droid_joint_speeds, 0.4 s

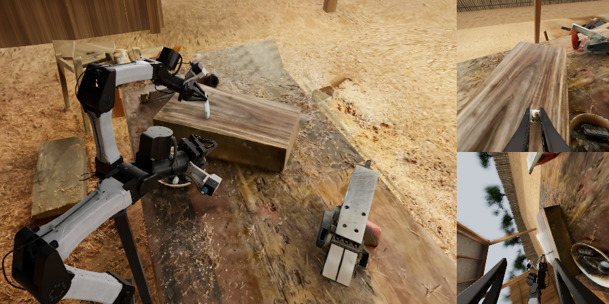R joints 40 63 61 -17 11 106, 307 -15 341, 84 45 -32, -37 4 -93, 71. L joints 44 95 76 -31 50 44, 387 419 231, 83 -27 -49, -33 -94 -3, 16. Camera 169 -728 1002, 19 72 -67, 96 -26 0

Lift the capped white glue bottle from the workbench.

[0.00, 0.00, 0.00, 0.00, 0.00, 0.00, 0.24, 0.00, 0.01, -0.07, 0.09, 0.01, 0.00, 0.89]
